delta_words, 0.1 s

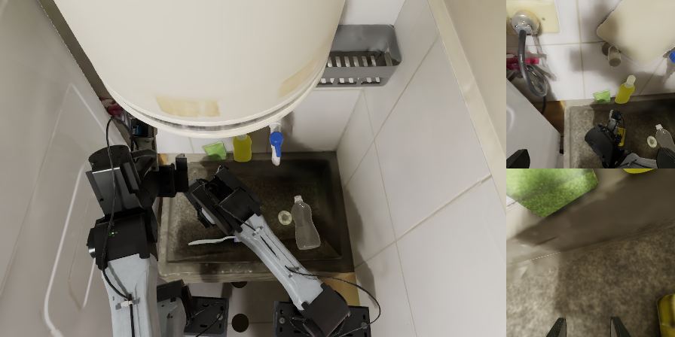R -119 1102 464, 0 71 71, 92 27 -28, 34. L -179 619 325, 4 56 83, 100 -1 -5, 92. Camera 1097, 1 90 44, 100 -1 0

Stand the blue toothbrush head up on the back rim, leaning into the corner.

R left 13 up 9 near 7 tipnear 8 cw 5 tipleft 11 close 1 L tipaway 0
